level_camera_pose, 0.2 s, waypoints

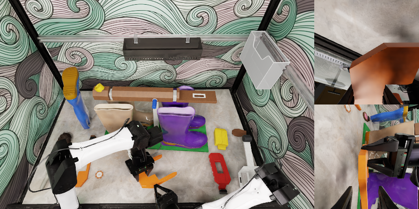R -10 730 182, -50 38 78, -4 -91 42, 41. L -74 761 247, 5 93 -36, 87 14 48, 40. Camera 888, -1 77 64, 100 1 0
R497682295450538578496409542041 L482690312505593464587514548040

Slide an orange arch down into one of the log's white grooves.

R494686297451537579494408539041 L482690312505593464587514548000
